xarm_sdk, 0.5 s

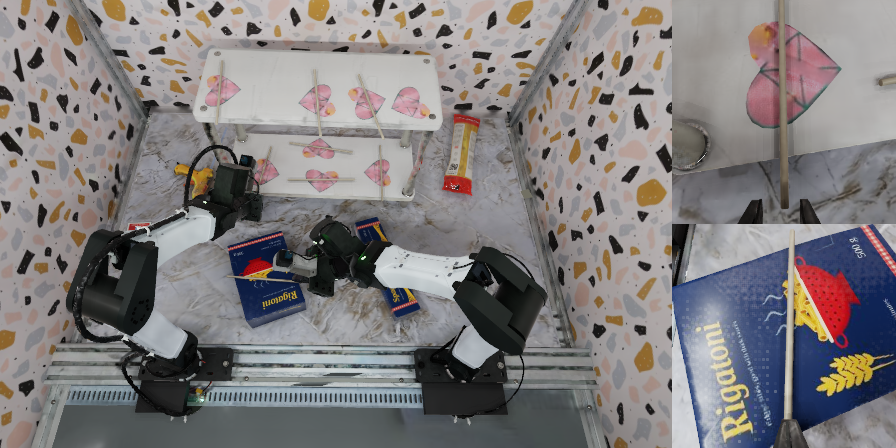R 178 62 90, 3 70 -72, 100 -4 0, 0. L 390 190 83, 63 -11 -77, -18 -98 0, 23. Camera -125 -13 946, 46 -1 -89, 0 -100 1
right.set_servo_cartesian([178.3, 62.2, 89.9, 180.0, -44.2, 87.5])
right.set_gripper_position(0)
left.set_servo_cartesian([390.3, 189.8, 83.4, -179.6, -40.0, -10.5])
left.set_gripper_position(205)

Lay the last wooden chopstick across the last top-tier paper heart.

right.set_servo_cartesian([176.0, 57.3, 94.8, 181.1, -42.3, 86.1])
left.set_servo_cartesian([384.0, 189.7, 103.4, -180.0, -41.5, -10.8])
left.set_gripper_position(214)
